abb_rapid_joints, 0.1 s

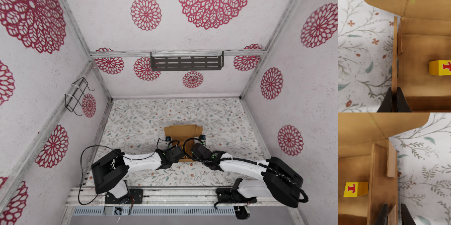R joints 51 76 32 -16 21 50, 234 -115 52, 60 13 -79, -2 -98 -19, 19. L joints -61 92 47 -20 -26 -57, 226 46 49, 58 -11 -81, -2 -99 12, 8. Camera -126 41 891, 63 1 -78, -1 -100 -2
T_ROB_R: MoveAbsJ [51.0,76.1,32.3,-16.2,21.3,50.5], vmax, fine, tool0;
T_ROB_R: g_MoveTo 19.2;
T_ROB_L: MoveAbsJ [-61.0,92.2,46.7,-20.1,-26.5,-57.1], vmax, fine, tool0;
T_ROB_L: g_MoveTo 7.7;

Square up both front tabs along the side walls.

T_ROB_R: MoveAbsJ [50.2,74.9,30.8,-15.6,19.4,49.4], vmax, fine, tool0;
T_ROB_R: g_MoveTo 20.3;
T_ROB_L: g_MoveTo 3.9;
